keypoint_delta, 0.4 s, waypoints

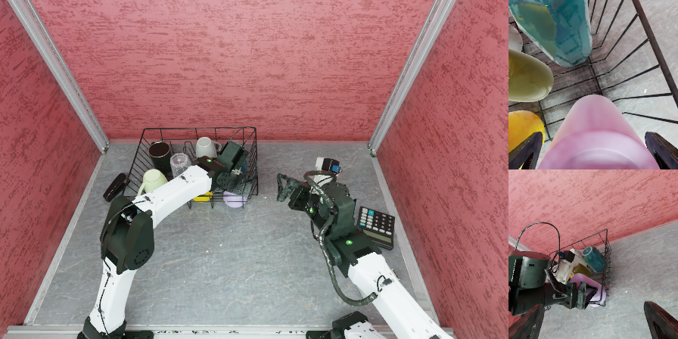R 113 599 448, -36 26 90, 83 53 18, 98. L -61 767 562, 14 85 50, 95 3 -31, 96. Camera 879, 1 78 63, 100 -1 0

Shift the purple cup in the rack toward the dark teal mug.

R500500500496498499503502501 L498485497501492507510497505
